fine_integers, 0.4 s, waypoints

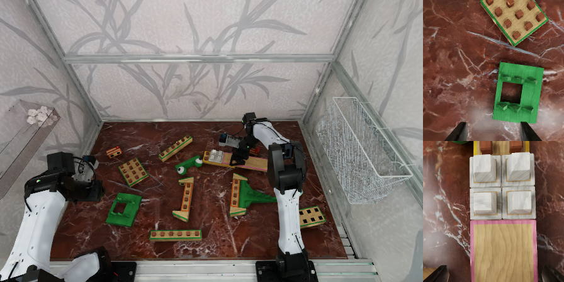R 460 -155 54, 3 45 -89, 97 -22 -8, 82. L 229 355 172, 42 1 -91, 0 -100 -1, 47. Camera -130 -57 876, 64 0 -77, 0 -100 -1
46049,-15513,5414,-21681,-17029,-4483,8174,22934,35473,17196,-30618,62,-6677,4687

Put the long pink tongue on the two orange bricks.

45970,-17695,8483,-23189,-18508,-3053,8188,22947,35474,17194,-30610,54,-6667,4680
